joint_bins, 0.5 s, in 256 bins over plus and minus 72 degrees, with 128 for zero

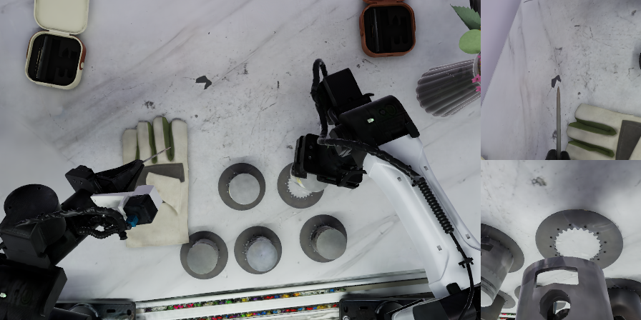R joints 22 111 91 -79 -18 30, 286 -134 101, -27 23 -94, -21 -96 -17, 59. L joints -12 59 42 -19 24 57, 295 164 193, 61 -57 -54, -78 -33 -53, 2. Camera 274 12 865, 5 -2 -100, -1 -100 2

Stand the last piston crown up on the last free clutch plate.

131 134 127 134 128 128 49 128 128 128 128 128 128 0
